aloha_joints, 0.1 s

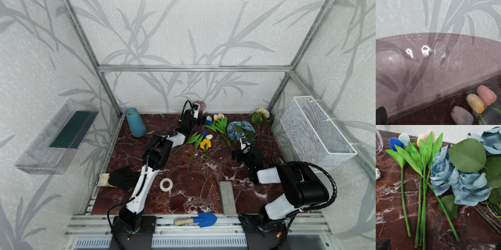R joints 7 92 20 48 2 -6, 382 -267 80, 91 7 -42, 13 -98 12, 94. L joints -28 145 103 37 -3 0, 619 -26 148, 90 -44 -7, -44 -90 0, 94. Camera -104 56 882, 64 -1 -77, -1 -100 0
[-0.491, 2.530, 1.806, 0.654, -0.053, 0.001, 0.99, 0.122, 1.607, 0.354, 0.836, 0.033, -0.113, 0.99]

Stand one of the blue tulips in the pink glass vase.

[-0.498, 2.522, 1.791, 0.704, -0.058, -0.004, 1.00, 0.121, 1.607, 0.354, 0.836, 0.033, -0.113, 0.99]
